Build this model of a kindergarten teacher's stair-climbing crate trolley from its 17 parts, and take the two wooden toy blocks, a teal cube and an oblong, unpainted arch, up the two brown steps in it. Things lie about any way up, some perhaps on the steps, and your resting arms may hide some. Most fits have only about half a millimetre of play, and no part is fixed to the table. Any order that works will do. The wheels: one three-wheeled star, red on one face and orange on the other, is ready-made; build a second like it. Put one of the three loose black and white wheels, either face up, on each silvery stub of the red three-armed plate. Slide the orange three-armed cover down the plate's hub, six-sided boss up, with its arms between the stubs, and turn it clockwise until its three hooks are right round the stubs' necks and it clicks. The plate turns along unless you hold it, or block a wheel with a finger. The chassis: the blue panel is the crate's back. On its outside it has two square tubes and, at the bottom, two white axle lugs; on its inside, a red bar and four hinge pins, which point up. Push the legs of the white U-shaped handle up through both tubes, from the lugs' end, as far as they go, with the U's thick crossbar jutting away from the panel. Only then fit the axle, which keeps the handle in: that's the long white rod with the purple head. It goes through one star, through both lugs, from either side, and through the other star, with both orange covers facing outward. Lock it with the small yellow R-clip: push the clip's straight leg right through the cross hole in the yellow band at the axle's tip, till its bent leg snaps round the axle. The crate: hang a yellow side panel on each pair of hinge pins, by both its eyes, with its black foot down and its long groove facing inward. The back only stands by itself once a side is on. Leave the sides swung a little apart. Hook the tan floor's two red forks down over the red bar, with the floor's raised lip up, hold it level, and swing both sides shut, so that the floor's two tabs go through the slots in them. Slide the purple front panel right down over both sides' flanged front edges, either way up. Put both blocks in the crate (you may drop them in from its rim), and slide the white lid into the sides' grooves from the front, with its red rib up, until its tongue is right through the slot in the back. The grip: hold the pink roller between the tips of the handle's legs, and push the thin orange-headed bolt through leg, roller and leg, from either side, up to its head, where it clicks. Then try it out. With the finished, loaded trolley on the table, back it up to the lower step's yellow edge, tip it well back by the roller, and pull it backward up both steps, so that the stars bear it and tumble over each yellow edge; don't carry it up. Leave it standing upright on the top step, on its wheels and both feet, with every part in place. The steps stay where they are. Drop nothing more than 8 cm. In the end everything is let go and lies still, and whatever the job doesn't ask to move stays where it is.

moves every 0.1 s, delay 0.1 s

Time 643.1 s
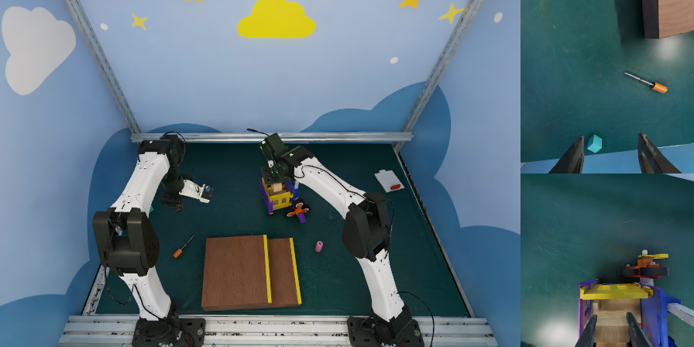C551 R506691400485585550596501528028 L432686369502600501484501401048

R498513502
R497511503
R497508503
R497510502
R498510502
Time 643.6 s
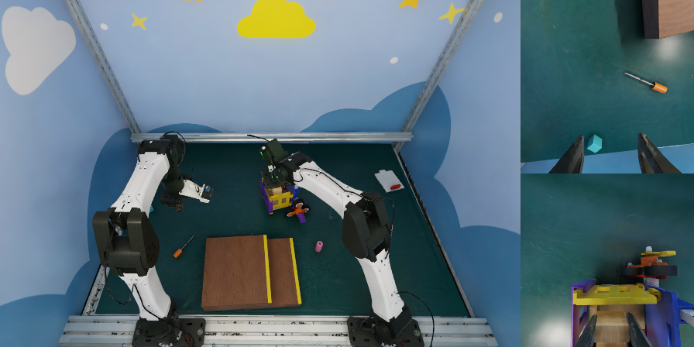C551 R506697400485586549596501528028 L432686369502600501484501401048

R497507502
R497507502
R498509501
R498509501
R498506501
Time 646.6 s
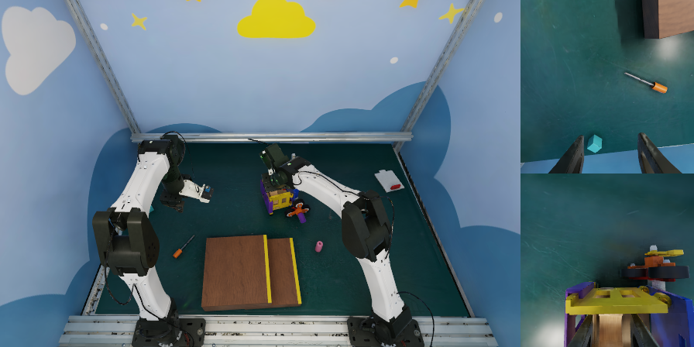C551 R506700400484585550596501527036 L432686369502600501484501401048

R505471482
R506467479
R505477481
R504490485
R503499489498499497500
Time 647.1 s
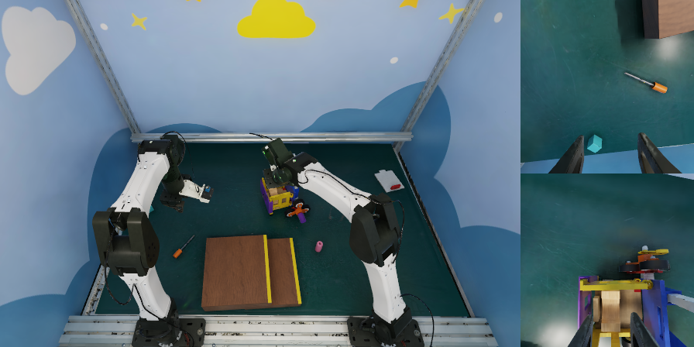C551 R507689397483583553596503527036 L432686369502600501484501401048

R502503490497499497500
R502503491498499497500
R502502491498499498500
R501502492
R501500494
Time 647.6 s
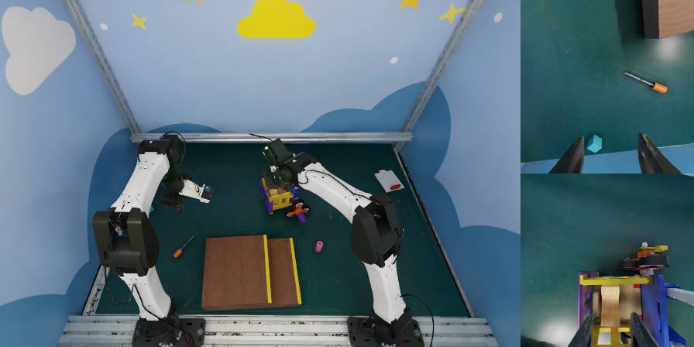C551 R507691395484585551596502528036 L432686369502600501484501401048

R501497497
R501496499
R500498500
hold
R500502501
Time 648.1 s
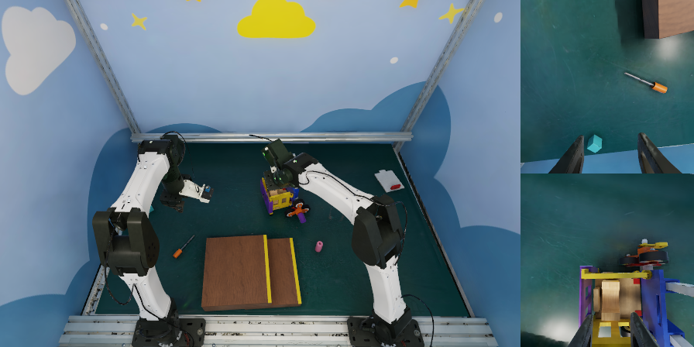C551 R507690395484585551596502528036 L432686369502600501484501401048

hold
R500502501
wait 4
R500502501
L497506504502495501500
L494511509504489502500
L491516514507483503500
L487516520511479504500
L485515524514476505500
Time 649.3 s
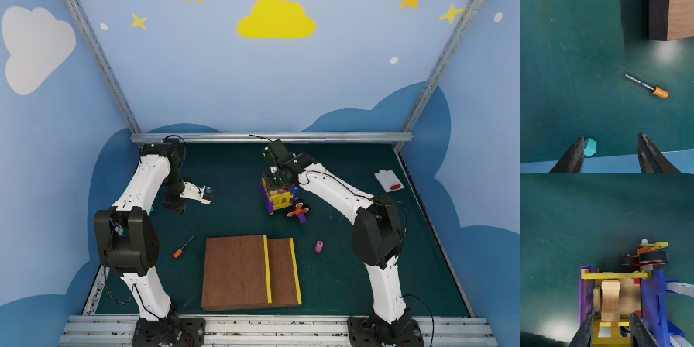C551 R507690395484585551596502528036 L431692369501600501495501400048

L483513527516474505500
L483509528519473505500
L482506529520473505500
L482503528521473504500
L481501529522473504500
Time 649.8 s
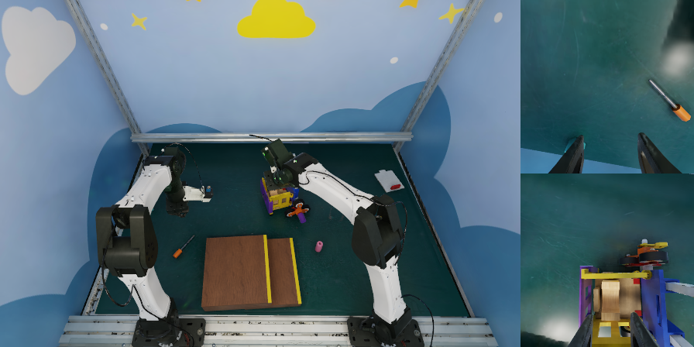C551 R507690395484585551596502528036 L427701373495599509521510403048

L481500528523472503500
L481499528523472503500
L481497528524472502500
L481495528524473502500
L480493527525473502500
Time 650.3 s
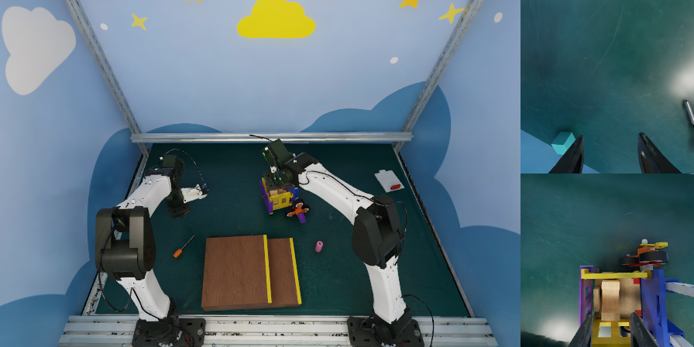C551 R507690395484585551596502528036 L422709377487597522551526418048

L480492527526473501500
L480491526526473500500
L479490525527473500500
L480487525527473500500
L480486524528473499500
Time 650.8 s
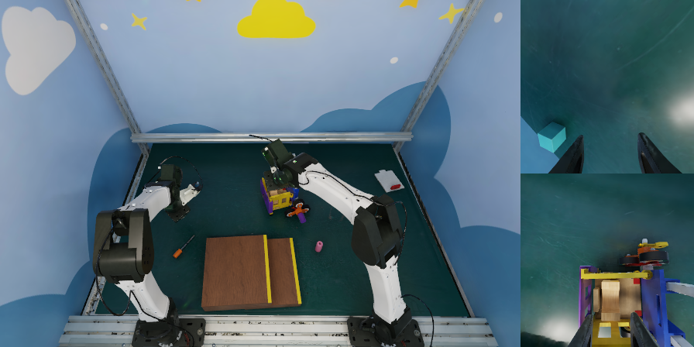C551 R507690395484585550596502528036 L417715379480592533572537442048

L480484524528473499500
L479483523529473498500
L478482522529474498500
L478481521530474498500
L478479520531474498500
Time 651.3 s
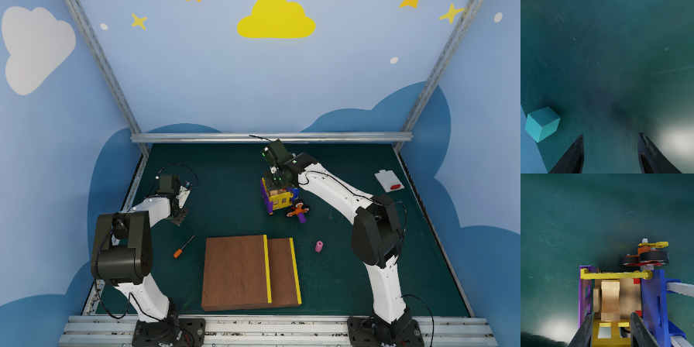C551 R507690395484585550596502528036 L413719380473587542586541469048

L479477520531475497500
L479475519532475497500
L478474519532475497500
L478475516532475496500
L478475514531476496500
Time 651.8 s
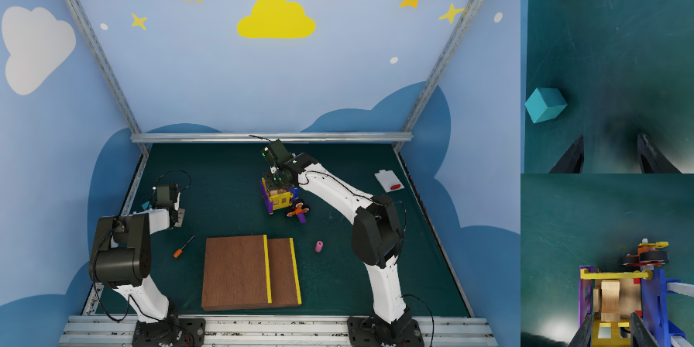C551 R507690395484585550596502528036 L408721380465578552592538506048

L477476511531476496500
L477476509531476496500
L477476507531477495500
L477476506531477495500
L476476505531478495500
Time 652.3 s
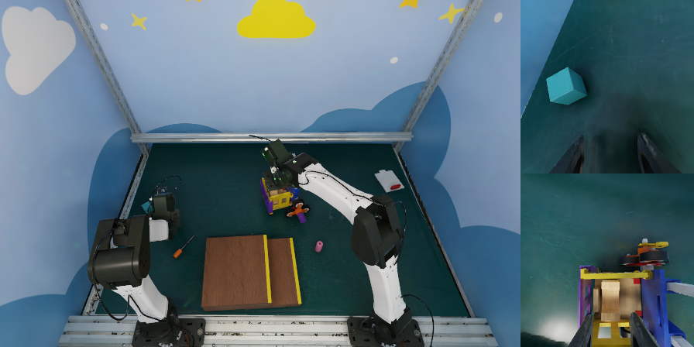C551 R507690395484585550596502528036 L403721378458569559590527533048

L477475506530479496500
L481475509527483497500
L483477513523487499500
L484480513520489500500
L483482512518490500500
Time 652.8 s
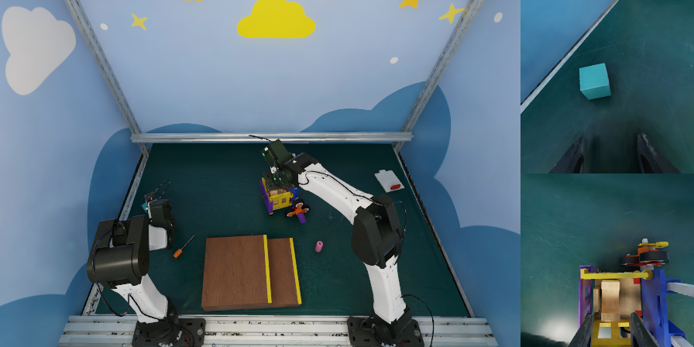C551 R507690395484585550596502528036 L398721377451560564583510554048

L483484510517490500500
L483483510517491501500
L487483510515493502500
L489482510513494502500
L491480510511495503500
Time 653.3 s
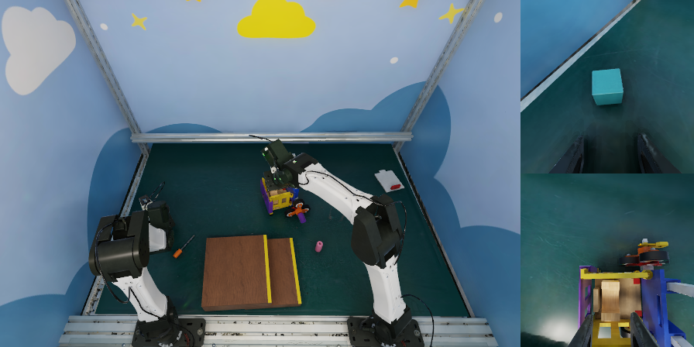C551 R507690395484585550596502528036 L395722377449557564580504560048

L492480509510496503500
L492481509510496503500
L492480509510496503500
L493482508509497503500
L494485507507498503500
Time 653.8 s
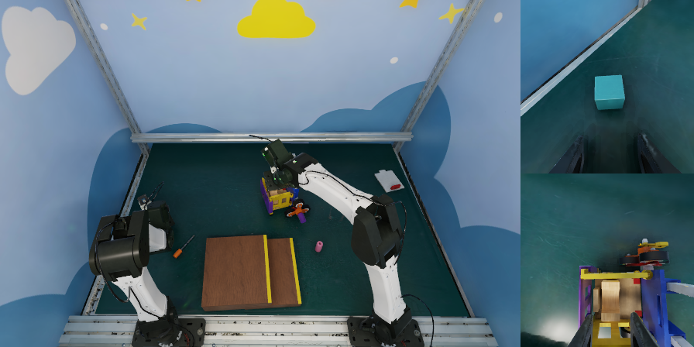C551 R507690395484585550596502528036 L394720378447554565579502562048

L496489506505499502500
L498492504504499501500
L500496503
L500497502
hold
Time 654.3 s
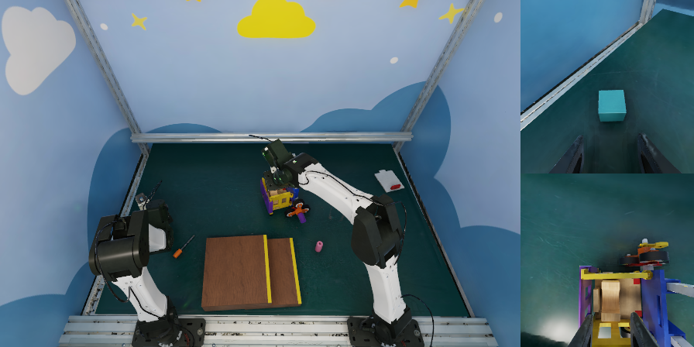C551 R507690395484585551596502528036 L393717380445549567577500563048

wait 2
L497503505
L493507510
L490510513
L491513513
L495511511
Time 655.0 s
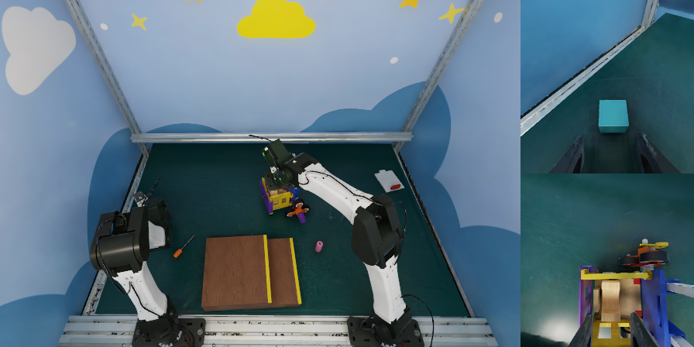C551 R507690395484585551596502528036 L390719383443549566576500565048

L497508510499503500500
L497507509499503500500
L497508508499503500500
L498508505498503500500
L499508505498504500500
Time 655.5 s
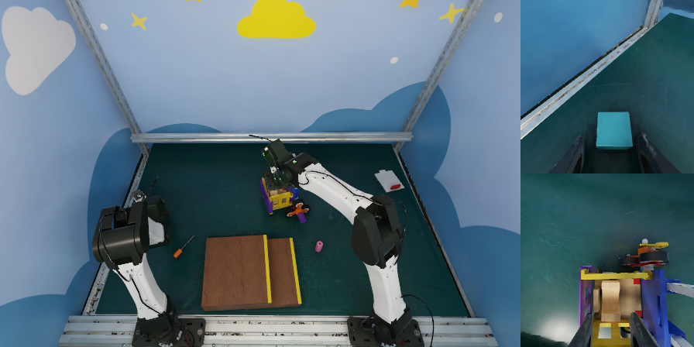C551 R507690395484585551596502528036 L388720386443549567576499565048

L499508506498504500500
L498508507498503501500
L500508505498503501500
L501506503498503501500
L502505501498503500500
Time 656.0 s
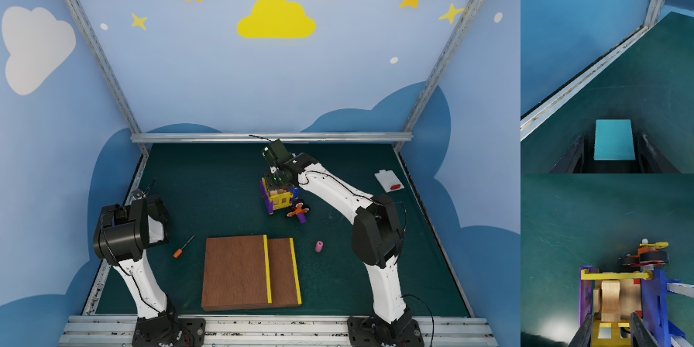C551 R507690395484585551596502528036 L387721387444549567576499565048

L502505501498503500500
L502505501498503500500
L502505501498503500500
L501505501
L501504500
hold
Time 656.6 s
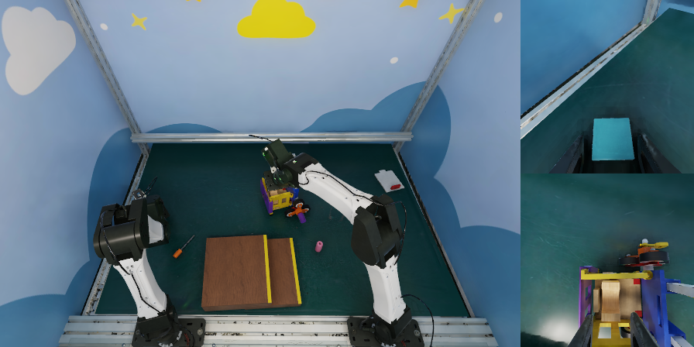C551 R507690395484585551596502528036 L387723387445550567578500563048

hold
hold
hold
L500500500500499500486
L500500500500499500486
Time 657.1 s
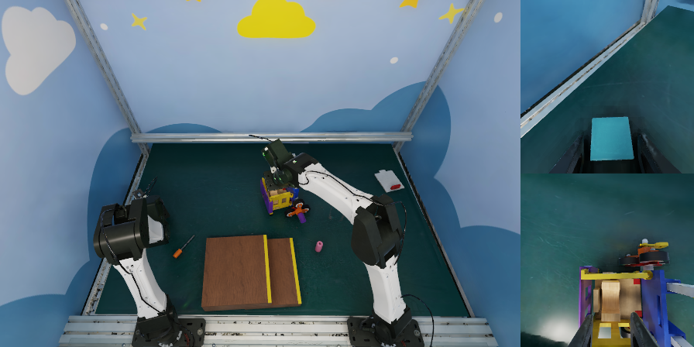C551 R507690395484585551596502528036 L387723388446550568578500563042

L500500500500499500492
hold
hold
hold
L500500499500499500467
L500500499500500500467
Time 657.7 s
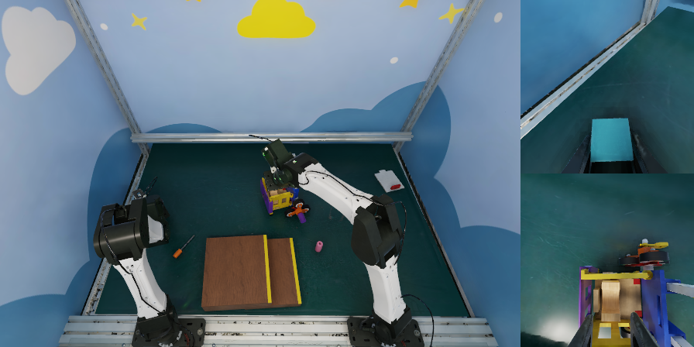C551 R507690395484585551596502528036 L387722388446550568578500563032

L500501499500500500472
L501501499500500500472
L501501500500500500472
L501495499
L500489499
L500482499
L501474499
L501475500
L500481501
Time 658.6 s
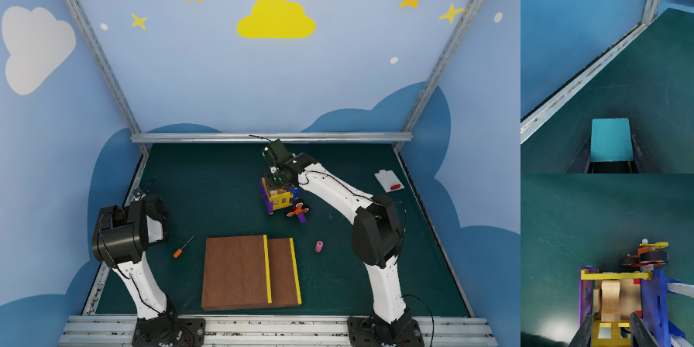C551 R507690395484585551596502528036 L387718387445549567578500563029

L500491500
L500496498
L501494499
L501493500
L501493500
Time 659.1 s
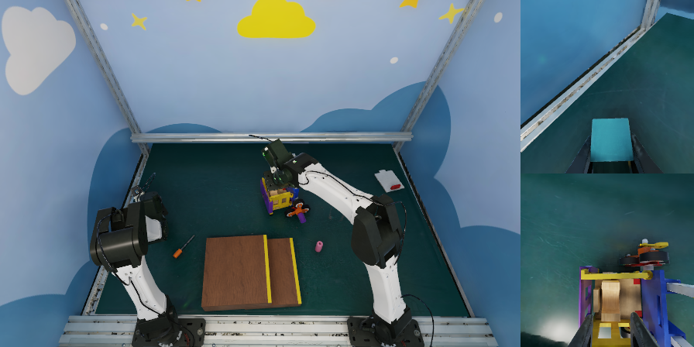C551 R507690395484585551596502528036 L387718387445550567578501563029

L500493501
L499496501
hold
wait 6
L506487502499503500490
L512475504499505500490
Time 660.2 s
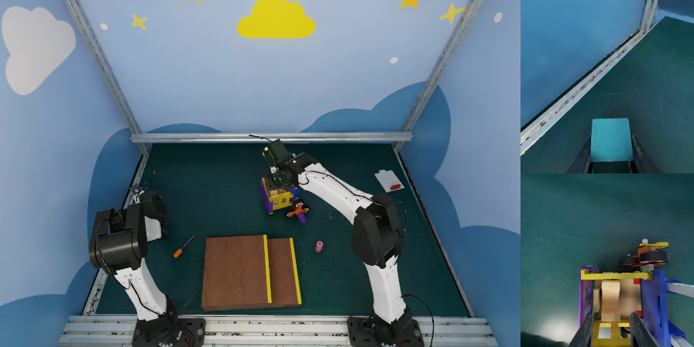C551 R507690395484585551596502528036 L387716387445550567578501563029

L524469506499510500490
L536472508499516499490
L535488505496516499490
L539502502494518499490
L543507501493520500490
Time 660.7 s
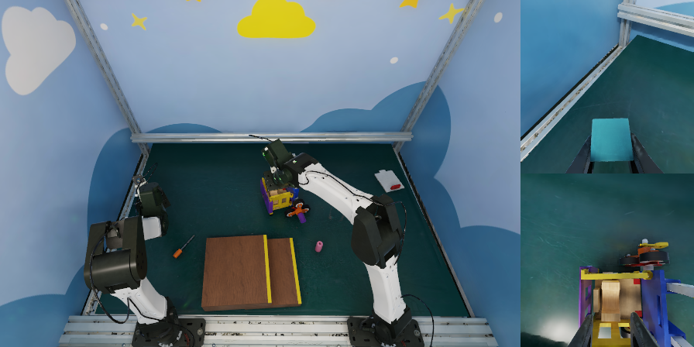C551 R507690395484585551596502528036 L395703390453547575584498554029

L540508500494518500490
L544510498495520500490
L546513496495521500490
L541514495495519500490
L542517495496520500490
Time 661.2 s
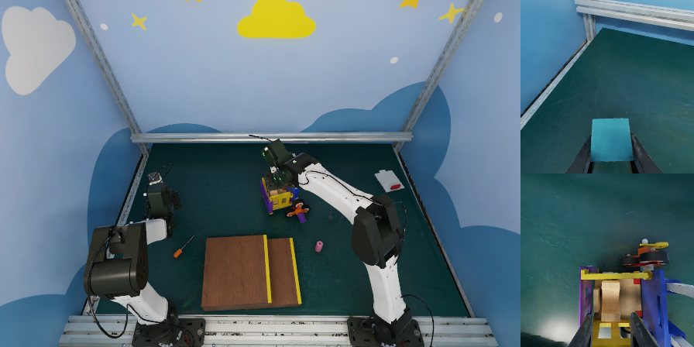C551 R507690395484585551596502528036 L411703391472550582595499533029

L542521494498520501490
L540523494498519501490
L532526496500516501490
L522528499501512501490
L515532498500508501490
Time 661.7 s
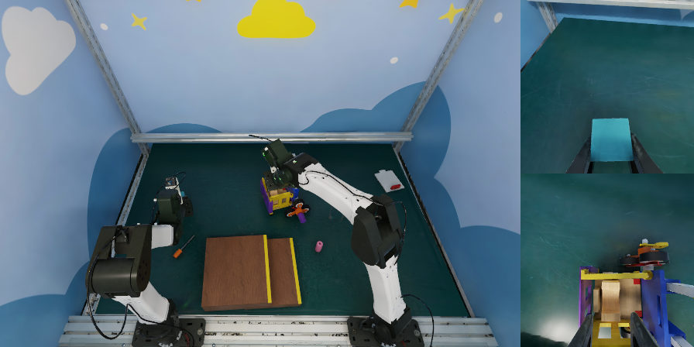C551 R507690395484585551596502528036 L422710389487552584599500515029

L513529498500507501490
L511517499502506500490
L508513500503505500490
L506513499502504500490
L506517498501504501490
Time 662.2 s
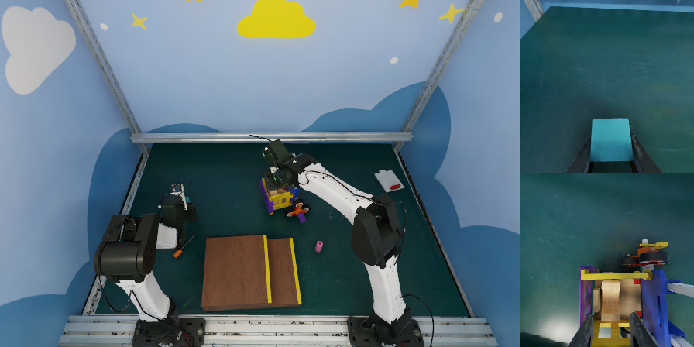C551 R507690395484585551596502528036 L424716389490552585599500512029

L505518497500503501490
L505517497500503501490
L505516497500503500490
L505515496500503500490
L505514495500503500490
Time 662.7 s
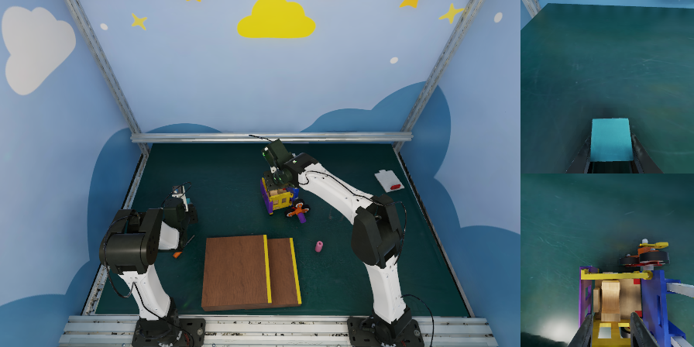C551 R507690395484585551596502528036 L424720390490552585599500512029

L505512495499503500490
L506510496499503500490
L505509496499503500490
L505509496499503500490
L505509496499503500490
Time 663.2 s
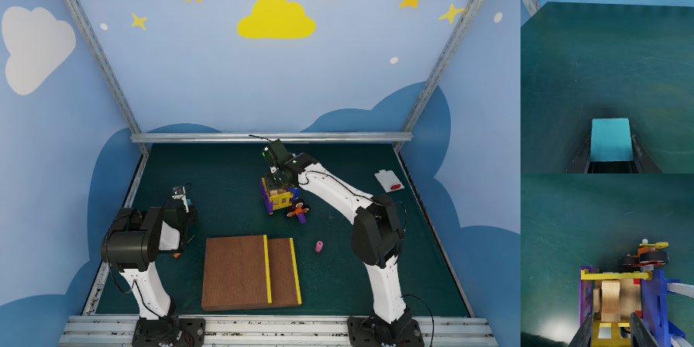C551 R507690395484585551596502528036 L425721390490551585599500512029

L505509496499503501490
L504506497
L503502498
L502502498
L500502498
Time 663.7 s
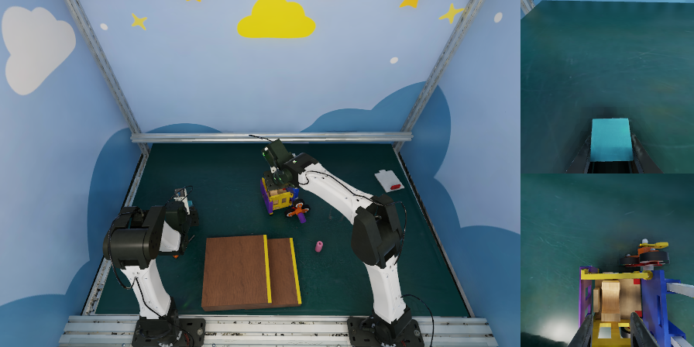C551 R507690395484585551596502528036 L426722389492551586600500509029

L500503499
L500502499
L500502499
L500502499
L500502499
L500502499
L500502499
L500502499
L500502499499500500522
L500502499499500499522
L500502499499500499519
hold
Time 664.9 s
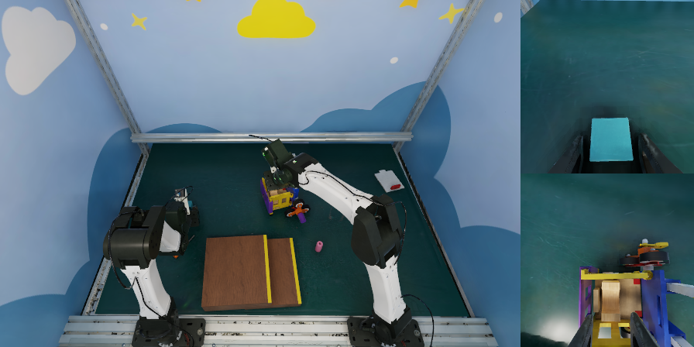C551 R507690395484585551596502528036 L426723389492552585600501509050

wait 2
L499497498
L500495495501500500500
L501493491
L501491488
L501487485
L502484485
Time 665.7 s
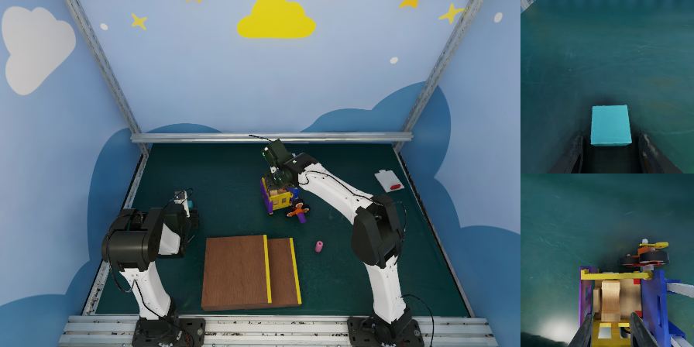C551 R507690395484585551596502528036 L426723385492553584600501509050

L502484491
L501486498
L500490502
L500491502
L500491502
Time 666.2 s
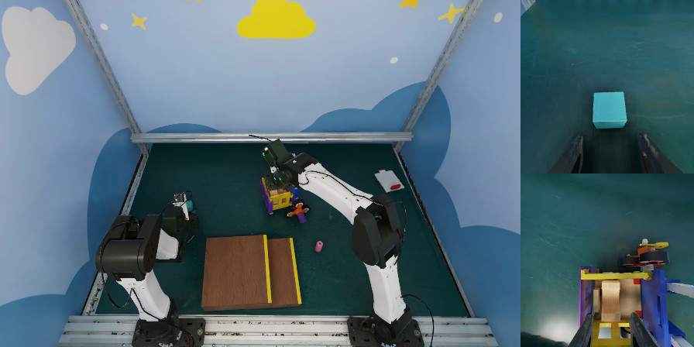C551 R507690395484585551596502528036 L426721382493553584600501508050

L500490502
L500490502
L500493502
L499497501
hold
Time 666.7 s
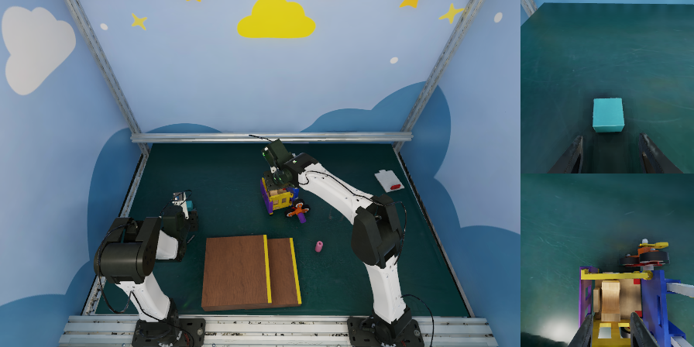C551 R507690395484585551596502528036 L427719382493551586600501508050

hold
L499498497
L500497494
L500495492
L500495492501499500500
L500496493
L500498493
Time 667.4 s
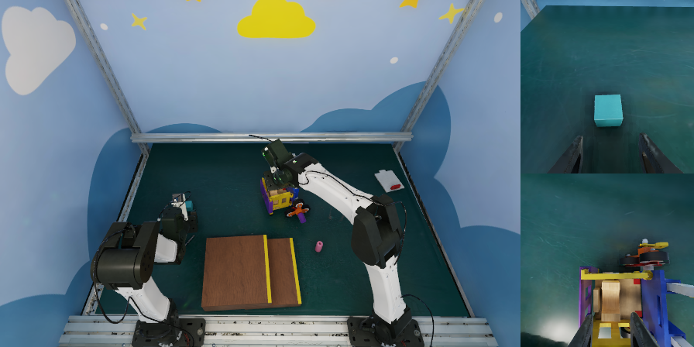C551 R507690395484585551596502528036 L427717380493551586600501508050

L500498496
L499498498
hold
hold
hold
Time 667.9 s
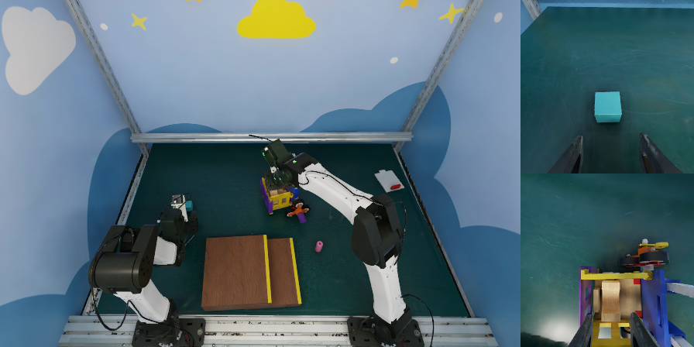C551 R507690395484585551596502528036 L427717379493550586600501508050

L498504505
L496507511
L495510517
L495509521500499500500
L496503521
L496499519504499500500
L496500517503499500500
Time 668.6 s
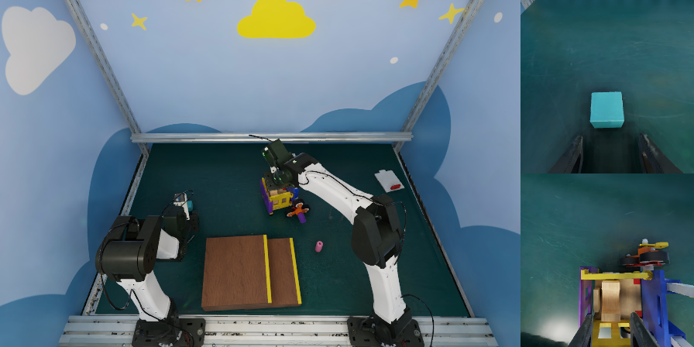C551 R507690395484585551596502528036 L427721383493553584600501508050

L496501516503499500500
L496499514503499500500
L496499514503499500500
L495500514503499500500
L495500514503499500500
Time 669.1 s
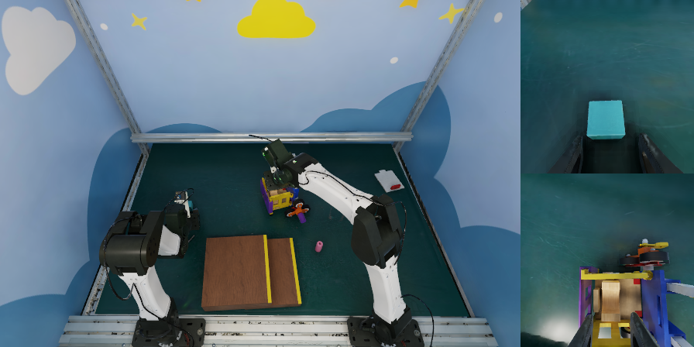C551 R507690395484585551596502528036 L427722385493554584600501508050

L495499512503499500500
L495498510503499500500
L496498509503499500500
L495498508503499500500
L495498508503499500500
L495497508503499500500
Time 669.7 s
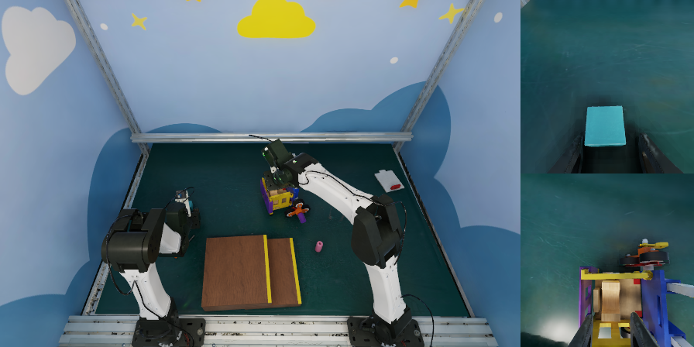C551 R507690395484585551596502528036 L427723387493553584600501508050

L496498507
L497498504
L499498502
hold
hold
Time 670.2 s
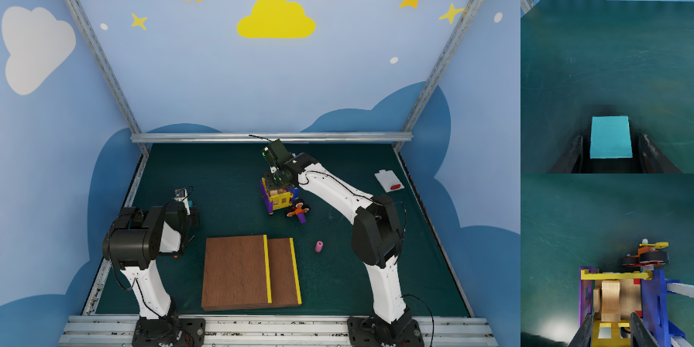C551 R507690395484585551596502528036 L426722388492551585600501509050

hold
hold
L500500500500500500484
L500500500500500500484
L500500500500500500491
hold
